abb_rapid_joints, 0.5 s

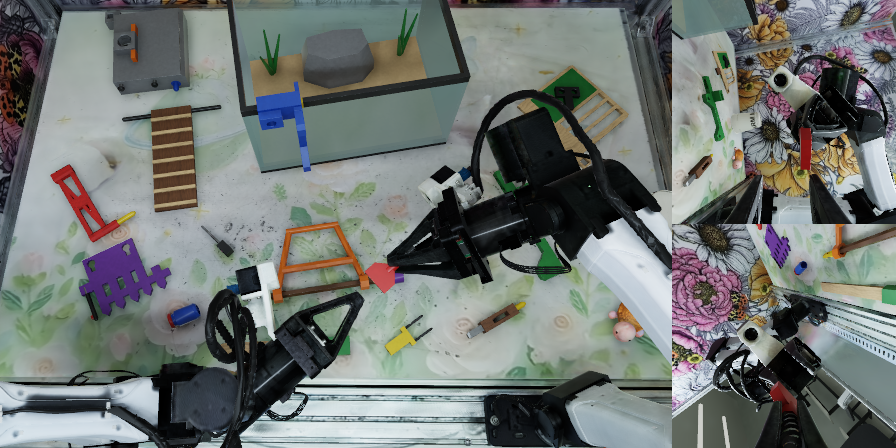R joints 24 76 66 -61 -63 50, 173 -62 246, -23 88 -42, -38 -48 -79, 12. L joints -85 63 15 53 -36 -77, 127 -4 220, 65 -76 5, -16 -7 98, 35. Camera -1 3 844, 34 2 -94, 1 -100 -2
T_ROB_R: MoveAbsJ [24.0,76.3,65.9,-61.4,-63.4,50.4], vmax, fine, tool0;
T_ROB_R: g_MoveTo 11.8;
T_ROB_L: MoveAbsJ [-85.0,63.0,14.5,53.0,-35.8,-77.4], vmax, fine, tool0;
T_ROB_L: g_MoveTo 34.6;

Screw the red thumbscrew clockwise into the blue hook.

T_ROB_R: MoveAbsJ [24.1,76.3,65.9,-61.4,-63.5,50.6], vmax, fine, tool0;
T_ROB_R: g_MoveTo 0.0;
T_ROB_L: MoveAbsJ [-84.5,68.7,12.4,68.8,-34.2,-76.2], vmax, fine, tool0;
T_ROB_L: g_MoveTo 35.3;
